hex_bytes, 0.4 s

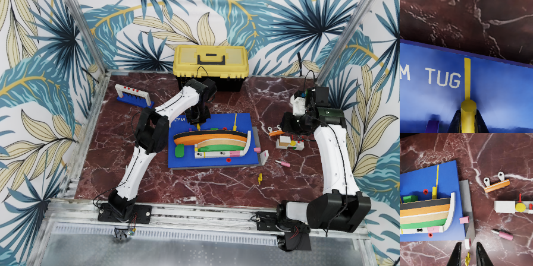R 315 754 463, -19 88 45, 97 25 -8, 15. L -4 933 580, 1 100 0, 97 -1 25, 14. Camera 979, 1 87 50, 100 -1 0

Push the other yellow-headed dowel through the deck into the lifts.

800800800800800800D967A58037D380180F805E24
